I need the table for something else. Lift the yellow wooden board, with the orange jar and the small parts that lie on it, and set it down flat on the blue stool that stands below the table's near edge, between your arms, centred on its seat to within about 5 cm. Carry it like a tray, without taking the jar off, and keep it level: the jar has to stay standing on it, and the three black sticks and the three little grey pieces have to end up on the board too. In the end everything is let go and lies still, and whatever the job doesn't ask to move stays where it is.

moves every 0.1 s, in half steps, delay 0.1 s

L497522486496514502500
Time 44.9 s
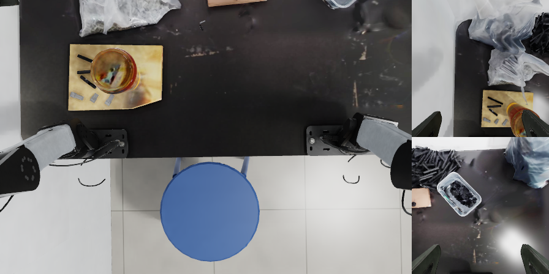C587 R588643329497588548600501503092 L409643322499589546600498507092

L495542474490530505500
L496554464489544509500
L498548464495552509500
L500544462497556510500
L501544466499558510500
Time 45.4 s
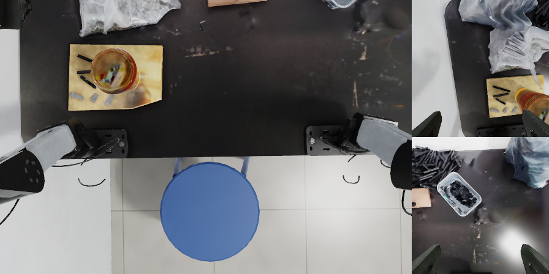C587 R588643329497588548600501503092 L407656314504594534599500487092

L501546468497560510495
L499548468497560508495
L499548468497560508500
L497548468497558508500
L497548468499558510500
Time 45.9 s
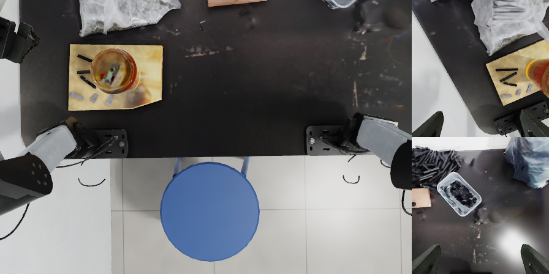C587 R588643329497588548600501503092 L406668306510597523591500458088

L495548468499558510500
L495550466497558510500
L493550467495558511500
L489554469495554511495
L487556473497552512495
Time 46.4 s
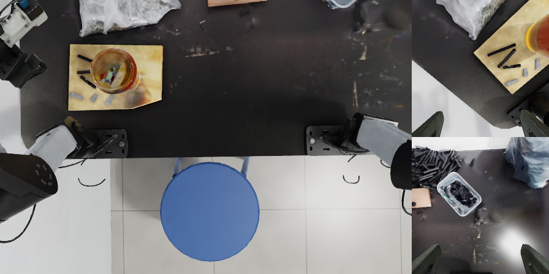C587 R588643329497588548600501503092 L405680299513598512572498431086

L488554479497546510500
L488546483497538508500
L489538489499530508500
L491524495501520506500
L493522495500516504500
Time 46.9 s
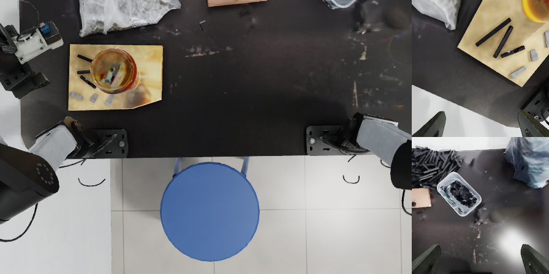C587 R588643329497588548600501503092 L404691295511599505554498416083

L494520499500514504500
L494520497498512502500
L494518497498512502500
L494518499498512502500
L494518499500510502500
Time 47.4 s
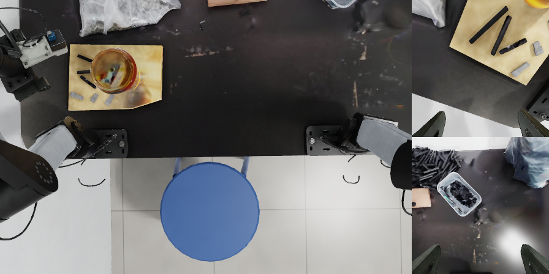C587 R588643329497588548600501503092 L403695294510599503548498412083

L494518499500510502500
L496514498500508500500
L496508498
L496504500
L496502502
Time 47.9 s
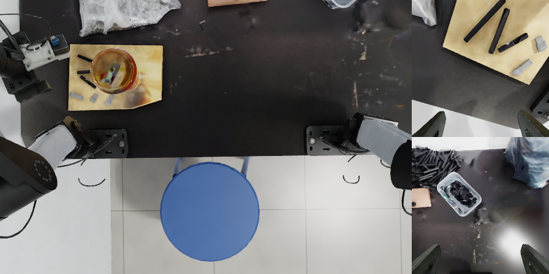C587 R588643329497588548600501503092 L403698293509600502544497410083

L498502502
L498502502
L498502502
L498502502
L498502502
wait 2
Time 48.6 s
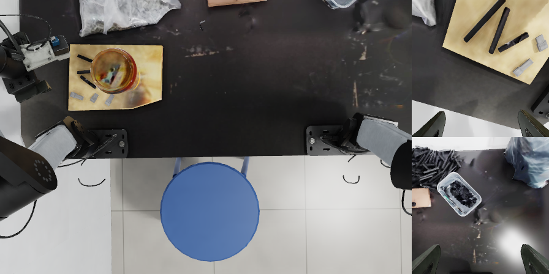C587 R588643329497588548600501503092 L402698293509600502543498410083

hold
hold
hold
R482520486494510503500 L502526502500504500500
R465540473490520505500 L504552502500508498500
R469532475492520505500 L508544495498508496500
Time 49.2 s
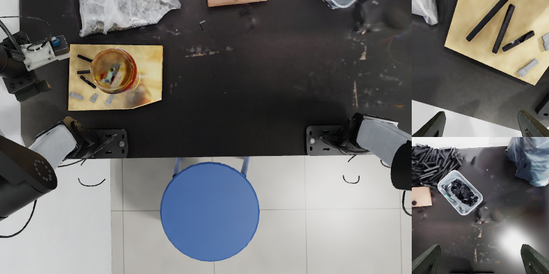C587 R584647327496590543600503503092 L402702294508600503542500409083

R471526473496528502500 L511544493497512494500
R467532469496532502500 L510546501502514496500
R475526474496528502500 L512536499501512494500
R477528474496532502500 L520530498501516490500
R471536469494536503500 L523528506505522487500
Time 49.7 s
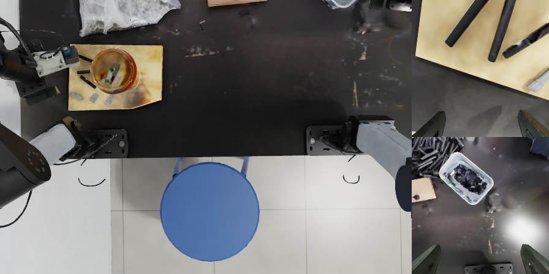C587 R577654322498593537599506491092 L403710293510599501536498407083

R477526474496530502500 L521522504503520490500
R477528476496534502500 L530514503504522483500
R471536471496536502500 L537508506506526479500
R477528476498528502500 L531504507506522483500
R477528476498534502495 L539500508506522479500
